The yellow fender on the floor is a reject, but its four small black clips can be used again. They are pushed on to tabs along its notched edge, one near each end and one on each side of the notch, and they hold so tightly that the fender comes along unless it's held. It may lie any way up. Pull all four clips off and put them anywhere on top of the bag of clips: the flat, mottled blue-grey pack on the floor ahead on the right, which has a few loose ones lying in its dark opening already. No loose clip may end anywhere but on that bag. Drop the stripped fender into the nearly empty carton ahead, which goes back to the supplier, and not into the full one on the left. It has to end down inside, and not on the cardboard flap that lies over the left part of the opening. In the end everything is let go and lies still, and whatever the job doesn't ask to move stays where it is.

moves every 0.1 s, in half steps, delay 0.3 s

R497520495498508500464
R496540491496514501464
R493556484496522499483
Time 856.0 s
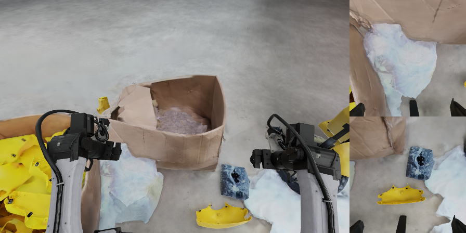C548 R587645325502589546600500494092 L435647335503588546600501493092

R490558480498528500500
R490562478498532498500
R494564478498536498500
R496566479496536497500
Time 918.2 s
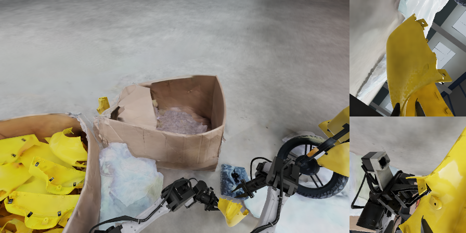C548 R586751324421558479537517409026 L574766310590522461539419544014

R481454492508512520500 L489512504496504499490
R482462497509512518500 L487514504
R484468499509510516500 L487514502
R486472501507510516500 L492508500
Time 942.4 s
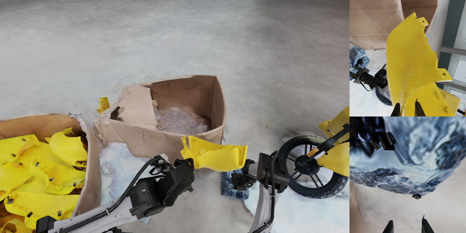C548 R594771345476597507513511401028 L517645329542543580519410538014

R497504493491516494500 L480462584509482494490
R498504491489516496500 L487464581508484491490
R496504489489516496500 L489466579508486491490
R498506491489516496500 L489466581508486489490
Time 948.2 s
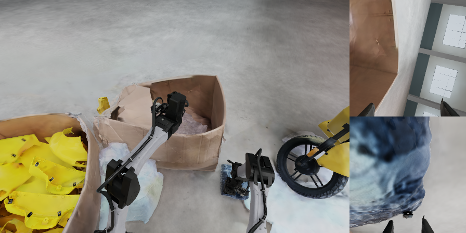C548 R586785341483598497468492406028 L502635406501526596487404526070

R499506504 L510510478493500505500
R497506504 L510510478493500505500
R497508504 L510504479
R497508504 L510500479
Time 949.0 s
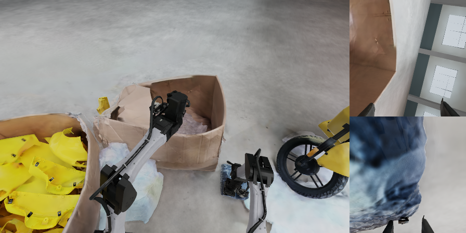C548 R586786340483598497468492406028 L502630399501527596488404527070

R497510504 L510510492
R497510504 L509514494
R497510504 L509512494
R497510504 L509514494
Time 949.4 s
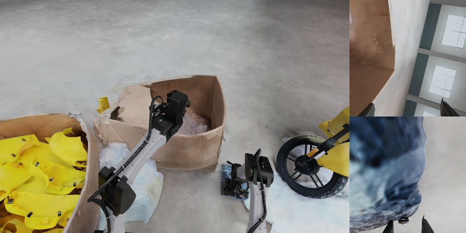C548 R586786340483598497468492406028 L502628398501526596487404526070

R497510504 L507512495
R497510504 L505510497
R497510504 L502508498
R497510504 L500508500
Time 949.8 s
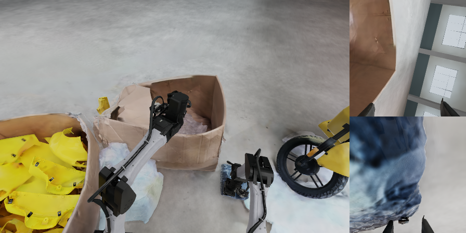C548 R586786340483598497468492406028 L503628397501527596488404527070

R497510504 L502508500
R497510504 L500506500
R497510504 L500506500
R497510504 L500506500
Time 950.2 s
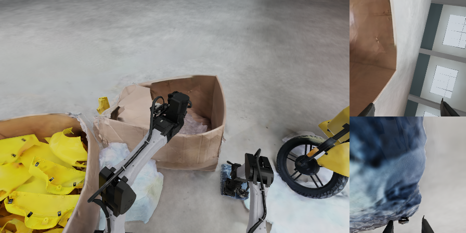C548 R586786340483598497468492406028 L503629397501527596488405527070

R497510504 L500506500
R497510504 L500506502
R497510504 L500506500
R497510504 L502506500
R497510504 L500506500
R497510504 L500506500
R497510507502502500495 L500506500
R494512511502502500495 L500504500
R494512509502502500491
R495512507502500500491
R493510503502500500491
R492510500502500500493
R493510497500500502494
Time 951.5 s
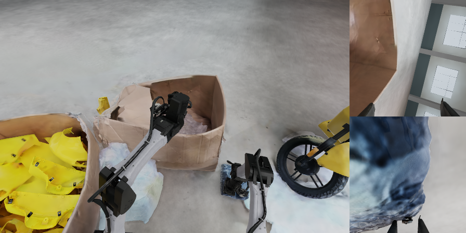C548 R586786342483599498467492406016 L503629397501528596488405528070

R493510495500500502495
R493510497500500502495
R493510495500500502495
R493510495500500502506
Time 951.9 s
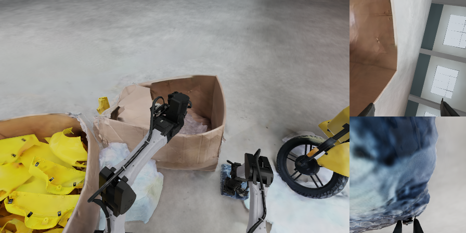C548 R586786342483599499467493406010 L503629397501528596488405528070

R493510495
R493510495
R493510495
R493510495
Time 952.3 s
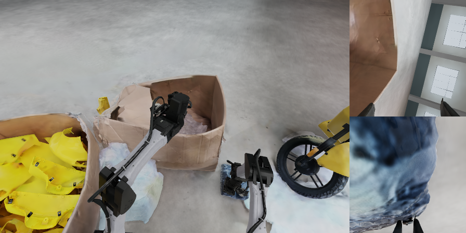C548 R586786342483599499467493406010 L503629397501528596488405528070

R497492495
R500476498
R514456503
R527438509
R549428532
R571424554511500498500
R587438569513498498500
R592448574515498497500
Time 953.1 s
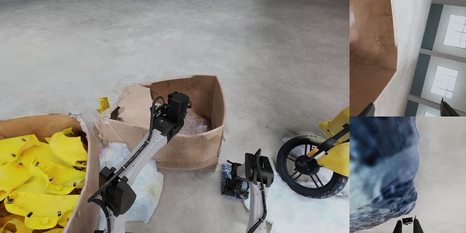C548 R587783340482598493467487406011 L503629397501528596488405528070

R568460558513496496500
R557478541509496498500
R550490526
R552498526
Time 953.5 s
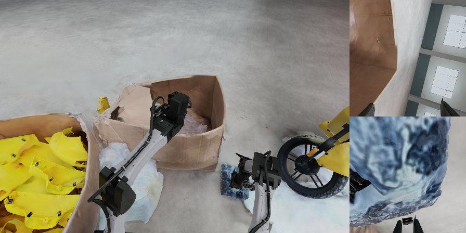C548 R599776350482598498466492406011 L503629397501528596488405528070

R550502518
R542504514
R537504511
R533502508
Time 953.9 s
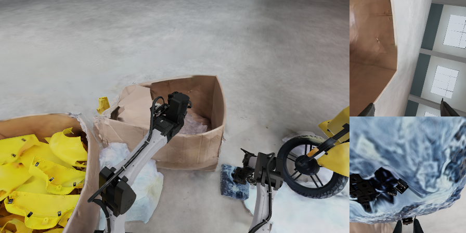C548 R604775355482598499467493406011 L503629397501528596488405528070

R529500506
R528502503
R528504501
R526506501
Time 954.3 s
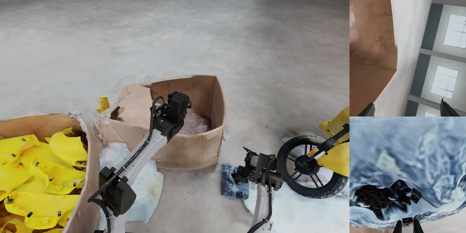C548 R608777358482598499467493406011 L503629397501528596488405528070

R525506499
R521502498
R519498495
R517496495
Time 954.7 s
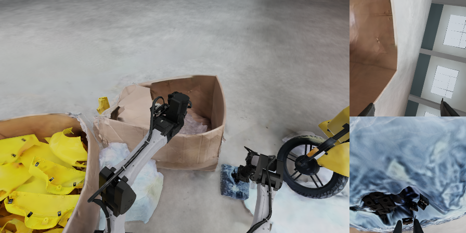C548 R610778359482598499468493406011 L503629397501528596488405528070

R517496495
R516496493
R516496493
R513496494
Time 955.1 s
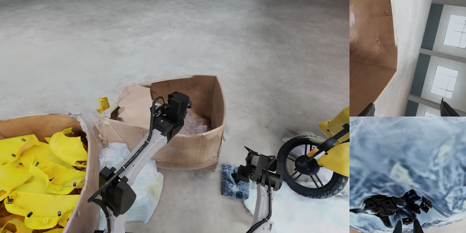C548 R611779360482598499468494406011 L503629397501528596488405528070

R509496498
R504496501
R502496502
R502496502
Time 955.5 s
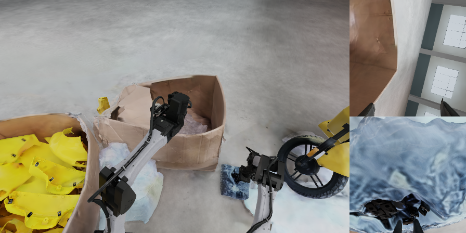C548 R612779358482598499467493406011 L503629397501528596488405528070

R502496502
R502496502
R502496502
R502496502
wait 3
R502492502500500500520
R502488500500500500520
R505470497502500498511
R509454494
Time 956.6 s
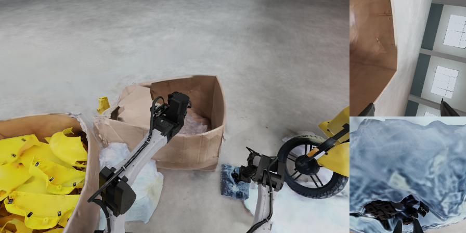C548 R612779358482598498468492406019 L503629397501528596488405528070

R510428488
R514410488
R515400487
R514404482
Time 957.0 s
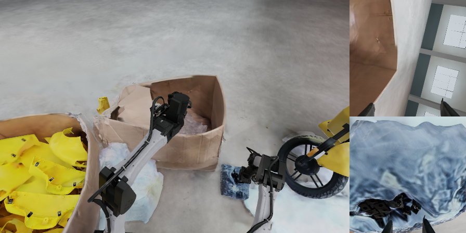C548 R613775356482598497467491406029 L503629397501528596488405528070

R509422483
R505438483
R500464488
R498478491
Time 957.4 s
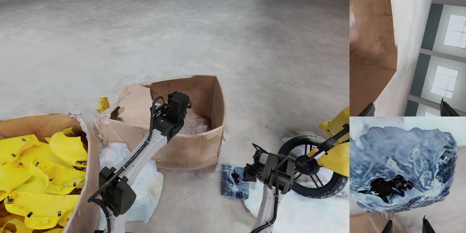C548 R615760354483598499467493406029 L503629397501528596488405528070

R497488493
R497488493
R497488493
R497488493
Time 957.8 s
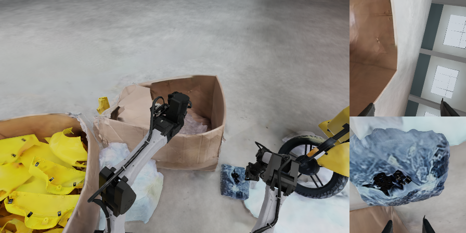C548 R616757353483598499467493406029 L503629397501528596488405528070

R498488498
R500490500
R500494500
hold
hold
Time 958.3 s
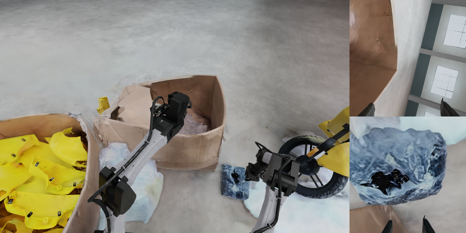C548 R615756352483598499468493406029 L503629397501528596488405528070

hold
hold
hold
hold
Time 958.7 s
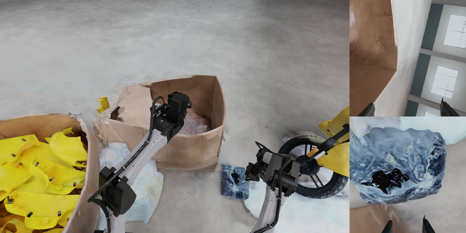C548 R615756352483598499468493406029 L503629397501528596488405528070

hold
hold
hold
hold
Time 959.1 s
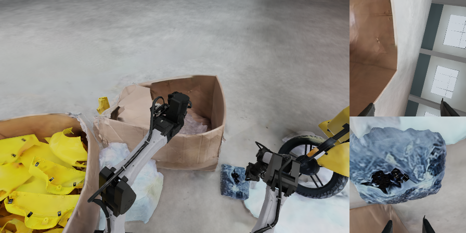C548 R615756352483598499468493406029 L503629397501528596488405528070

hold
hold
hold
hold
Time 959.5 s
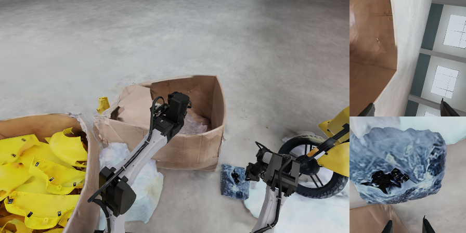C548 R615756352483598499468493406029 L503629397501528596488405528070

hold
hold
hold
hold
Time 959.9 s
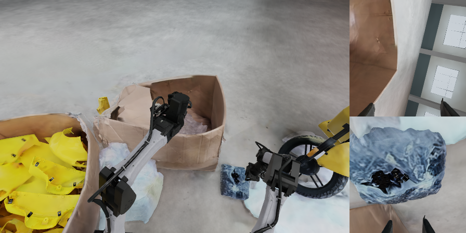C548 R615756352483598499468493406029 L503629397501528596488405528070

done
